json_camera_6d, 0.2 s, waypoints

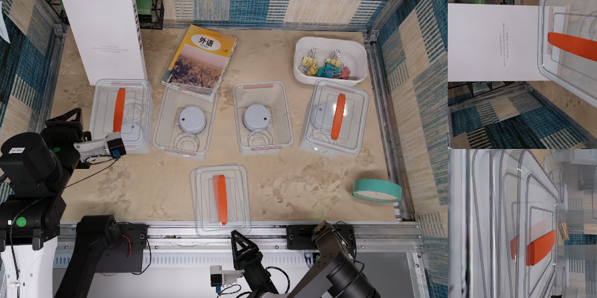R 31 255 800, -47 -69 55, 1 -63 -78, 40. L -318 -55 631, -2 -69 73, -3 73 68, 62. Camera 877, 3 -29 -96
{"right": {"position": [0.031, 0.255, 0.800], "rotation": [-0.883, 0.360, -0.302, 0.011, -0.626, -0.780], "gripper": 0.040}, "left": {"position": [-0.318, -0.055, 0.631], "rotation": [1.000, 0.008, 0.028, -0.025, 0.728, 0.685], "gripper": 0.062}}

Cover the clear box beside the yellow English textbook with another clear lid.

{"right": {"position": [0.031, 0.244, 0.802], "rotation": [-0.879, 0.383, -0.282, -0.003, -0.597, -0.802], "gripper": 0.040}, "left": {"position": [-0.318, -0.055, 0.631], "rotation": [1.000, 0.009, 0.028, -0.026, 0.728, 0.685], "gripper": 0.062}}
